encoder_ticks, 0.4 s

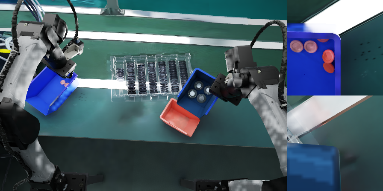R joints 9 92 82 -66 2 38, 336 -266 165, 25 0 -97, -48 -87 -13, 2. L joints -2 116 112 -83 -5 29, 395 308 155, 4 9 -99, -51 -85 -10, 38. Camera 55 -9 803, 38 2 -93, 5 -100 0
2148,3090,2976,1301,2075,2483,2,2021,3370,3320,1099,1988,2375,38

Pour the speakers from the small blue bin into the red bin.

2214,3032,2919,1387,2162,2487,0,2021,3370,3320,1099,1988,2375,39
